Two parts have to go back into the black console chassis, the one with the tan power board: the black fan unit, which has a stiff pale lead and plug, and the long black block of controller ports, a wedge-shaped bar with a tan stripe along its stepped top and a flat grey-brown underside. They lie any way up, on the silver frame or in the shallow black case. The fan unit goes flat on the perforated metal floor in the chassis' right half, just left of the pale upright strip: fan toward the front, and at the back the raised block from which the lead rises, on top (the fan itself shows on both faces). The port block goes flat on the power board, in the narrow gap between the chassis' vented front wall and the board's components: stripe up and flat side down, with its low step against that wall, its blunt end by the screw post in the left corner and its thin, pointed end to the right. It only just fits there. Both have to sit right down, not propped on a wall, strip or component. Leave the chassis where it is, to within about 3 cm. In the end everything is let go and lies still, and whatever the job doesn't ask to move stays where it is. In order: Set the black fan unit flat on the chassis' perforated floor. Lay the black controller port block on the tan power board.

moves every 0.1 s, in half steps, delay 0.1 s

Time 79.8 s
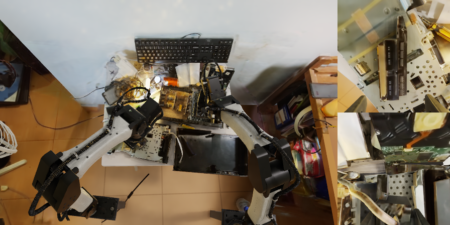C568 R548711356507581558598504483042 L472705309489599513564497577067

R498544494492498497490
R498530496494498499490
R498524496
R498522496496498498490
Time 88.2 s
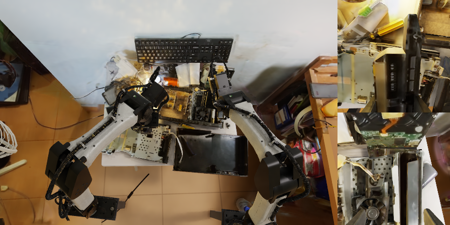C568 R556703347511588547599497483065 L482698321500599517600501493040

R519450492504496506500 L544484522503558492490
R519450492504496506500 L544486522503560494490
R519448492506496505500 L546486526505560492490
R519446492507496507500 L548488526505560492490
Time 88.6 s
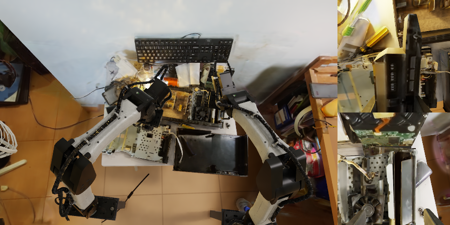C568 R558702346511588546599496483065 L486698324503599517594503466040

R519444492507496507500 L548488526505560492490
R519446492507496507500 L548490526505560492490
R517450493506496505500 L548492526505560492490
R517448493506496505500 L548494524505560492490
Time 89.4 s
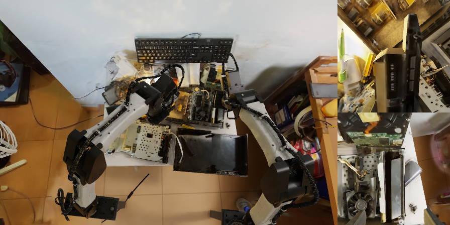C568 R563697345511589545599496483065 L493702330507599514559508420040

R517448491506496505500 L553500528507560489490
R517448491507496507500 L552504526507560489490
R517446491509496507500 L553504528507560489490
R517446491509496507500 L554504528509560487490
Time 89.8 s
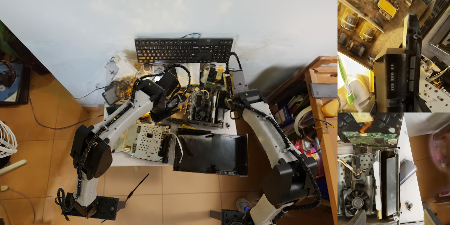C568 R565696344511589544599496483065 L495705333508599513538509408040

R517448491509496507500 L554506528509560487490
R517452489506496505500 L552504526509556487490
R515454489506496505500 L550502524507552487490
R513456489506496505500 L548500522507544485490
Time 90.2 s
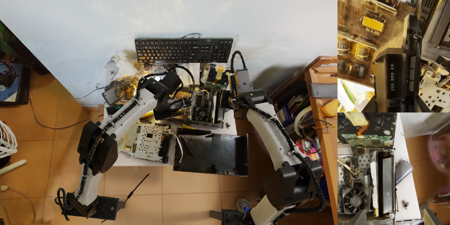C568 R567694343511589544599496484065 L499709336510599512513510401040

R509456491507496507500 L541494515505532486490
R509456493507496507500 L539492513505528486490
R509456493509496507500 L539494515505526486490
R509454493508496505500 L542496517505528486490
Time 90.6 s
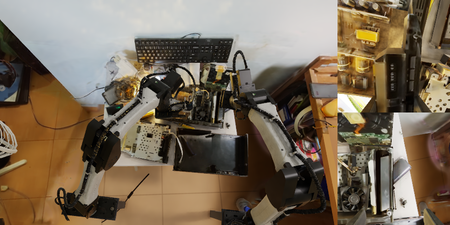C568 R568693343510589544599496484065 L500710337511599511498511401040

R511454493508496505500 L542500517505528486490
R509456493508498505500 L539496513503524486490
R507458493509498507500 L537490511503516484490
R506458496509498507500 L535486509503510484490
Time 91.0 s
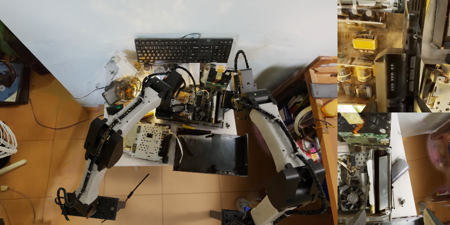C568 R569693342510589544599496484065 L502712338512599510487512402040

R506458496509498507500 L533484507501506484490
R506460496509498507500 L531484507501504484490
R506460496509498507500 L531484507501504484490
R504464498508498505500 L524488504501502486490
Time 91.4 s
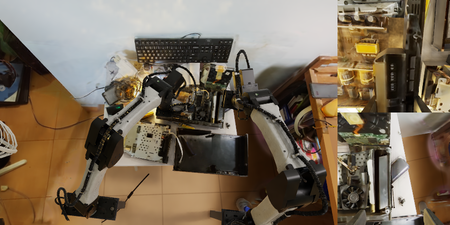C568 R570689342509588546599499484065 L504711339516598511486513402040

R500478498504496504500 L518494502501502490490
R498494500 L510496501
R498506500 L504498500
R500508500
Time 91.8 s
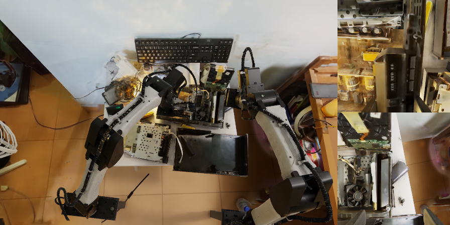C568 R570687342507588548599500485065 L506710339520597511486514402040

R500506502
R500506502
R502506502
R500506502 L498500496
R500506502 L496500496
R500506502 L496500498
R500506502
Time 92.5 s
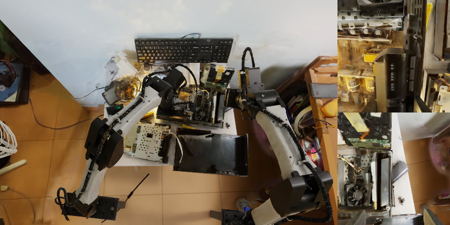C568 R570687342507588547599500486065 L506711339520597511486513402040

R500506502
R500506502
R500506502 L498504498498500502490
R500506500 L498510498
R500506500 L498514498496500504490
L498520498496500504490
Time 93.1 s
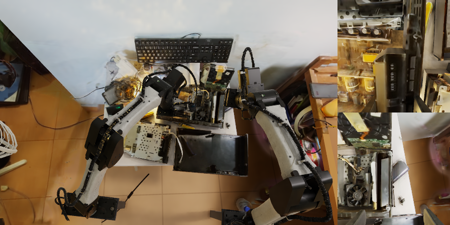C568 R570687342507588547599500486065 L506711339520597510486513402040

L498526498494500504490
L498532496493500507490
L496538496493500507490
L496540496493500507490
L496538496493500507490
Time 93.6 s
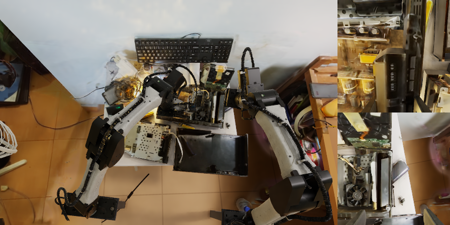C568 R570687342507588547599500486065 L506713339519598509486512402040

L496540496491500507490
L496538496493500507490
L496532496493500507490
L498522498494500504490
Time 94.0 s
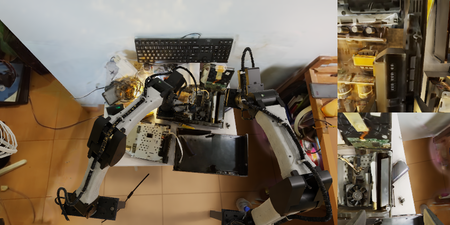C568 R570687342507588547599500486065 L506715339518598508486510402040

L498520498496500504490
L498520500
L498520500
L498518498
L498512500
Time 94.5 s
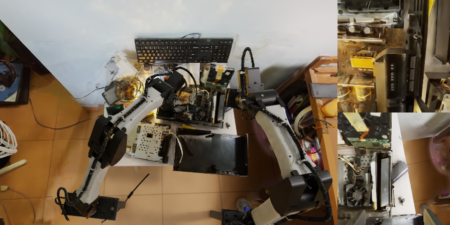C568 R570687342507588547599500486065 L506717339517598507486510401040

L498504498
hold
L498500496
L498498496
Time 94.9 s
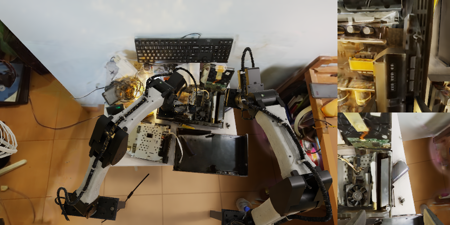C568 R570687342507588547599500486065 L506718339517598507486509401040

L498498496
L498498496
L498498496
L498498496
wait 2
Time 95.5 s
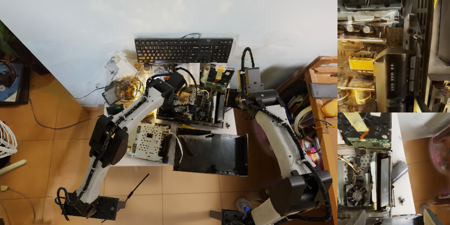C568 R570687342507588547599500486065 L506718339516598507486509401040

L500500496498500500514
L500500496498500500512
L500500498498500500511
hold
L504498504
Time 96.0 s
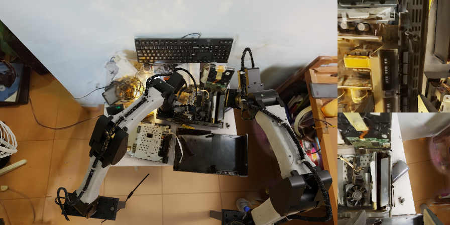C568 R570687342507588547599500486065 L505718338515599505486508401051

L504500504
L502484504
L498466502
L494434501502500498515
L488412495500500500515
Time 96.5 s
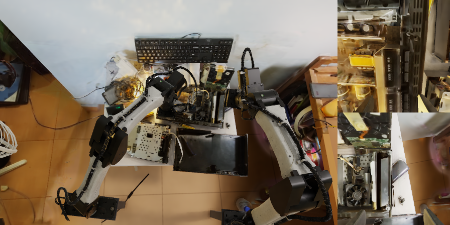C568 R570687342507588547599500486065 L505714339516599506486508401057

L485392493500500500537
L483382491498500500529
L481422488494500502515
L478472482491500507500
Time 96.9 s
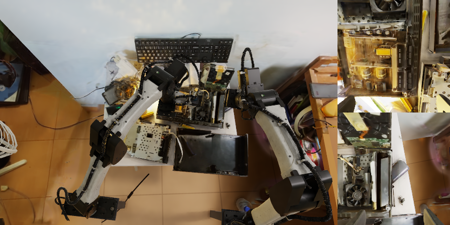C568 R570687342507588547599500486065 L507694341521597512486516402093

L474516478485498509500
L481524486489498509500
L486516495492498505500
L488512497494498502500
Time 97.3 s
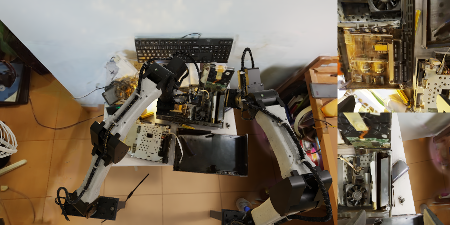C568 R570687342507588547599500486065 L505694338517598508485511402093

L490510499
L494508501
hold
hold
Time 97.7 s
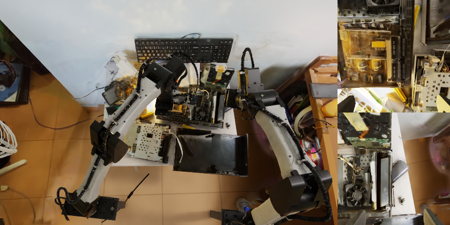C568 R570687342507588547599500486065 L503696338516599506486509401093

hold
hold
hold
hold
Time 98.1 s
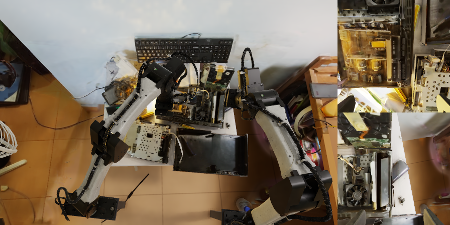C568 R570687342507588547599500486065 L503696338516599506486508401093

hold
hold
hold
hold
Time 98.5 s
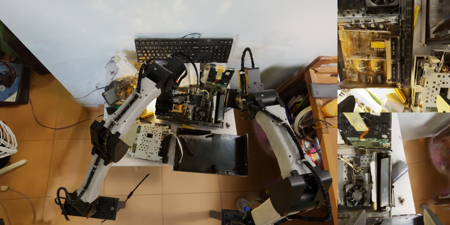C568 R570687342507588547599500486065 L503696338516599506486508401093

hold
hold
hold
hold
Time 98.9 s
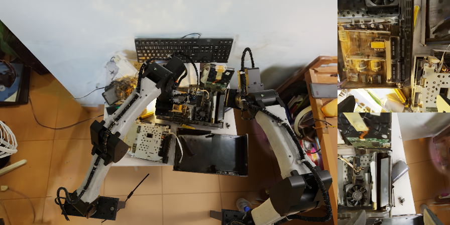C568 R570687342507588547599500486065 L503696338516599506486508401093

done
